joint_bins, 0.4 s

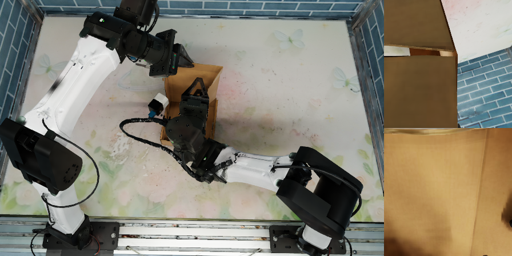R joints 59 109 58 38 67 -81, 362 -4 185, 98 -15 -10, 10 1 100, 47. L joints -24 114 115 -60 38 -110, 395 21 242, 12 -72 -69, 96 -10 27, 2. Camera 0 9 839, 36 0 -93, 2 -100 0

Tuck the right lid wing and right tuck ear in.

126 121 118 133 126 127 132 128 128 128 128 128 128 0
